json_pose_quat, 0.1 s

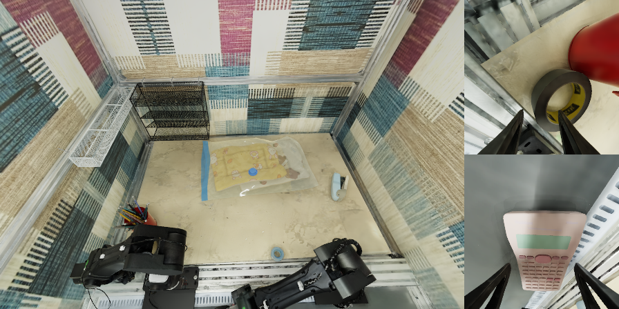R -110 28 29, 0 -1 -100, 94 34 0, 94. L 61 436 37, 37 -4 -93, 81 -48 34, 50. Camera -122 65 874, 64 0 -77, -3 -100 -2
{"right": {"position": [-0.110, 0.028, 0.029], "rotation": [0.003, 0.576, 0.817, -0.004], "gripper": 0.094}, "left": {"position": [0.061, 0.436, 0.037], "rotation": [0.113, 0.845, 0.499, 0.153], "gripper": 0.050}}

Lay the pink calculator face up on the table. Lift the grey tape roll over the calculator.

{"right": {"position": [-0.108, 0.026, 0.017], "rotation": [0.005, 0.584, 0.812, -0.004]}, "left": {"position": [0.063, 0.442, 0.027], "rotation": [0.109, 0.840, 0.507, 0.159]}}
